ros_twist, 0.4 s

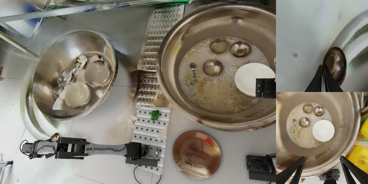R 279 -254 309, 47 -1 -88, -1 -100 0, 92. L -35 896 47, 3 44 -90, 84 47 26, 8. Camera 0 8 1059, 30 31 -90, 10 -95 -30

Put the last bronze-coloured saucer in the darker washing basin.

right_twist: {linear: {x: 0.000, y: 0.000, z: 0.000}, angular: {x: 0.00, y: 0.00, z: 0.00}}
right_gripper: {position: 0.092}
left_twist: {linear: {x: 0.003, y: 0.036, z: 0.116}, angular: {x: 0.31, y: -0.01, z: -0.05}}
left_gripper: {position: 0.000}
